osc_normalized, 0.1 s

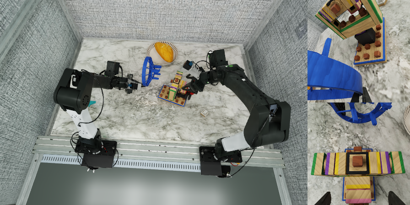R 307 -124 171, 23 66 -71, 94 -33 0, 70. L 328 97 91, 13 -92 -36, -80 11 -59, 4. Camera -173 11 865, 46 3 -89, 6 -100 0

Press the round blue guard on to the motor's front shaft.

[0.000, 0.000, 0.000, 0.000, 0.000, 0.000, -0.50, 0.004, -0.015, -0.059, -0.013, -0.127, -0.041, 1.00]
